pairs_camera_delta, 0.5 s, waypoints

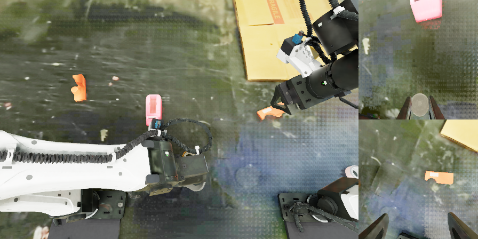R 264 -53 471, -13 17 98, 91 -37 18, 78. L -91 112 547, -25 0 97, 95 17 25, 22. Camera 595, 0 -45 -89

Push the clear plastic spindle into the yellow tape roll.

R: position x=+0 y=+1 z=+0 rotation rx=+0.0 ry=-0.3 rz=-0.2 grip=+1 | L: position x=+122 y=+2 z=-19 rotation rx=+17.7 ry=+15.5 rz=-6.7 grip=-22
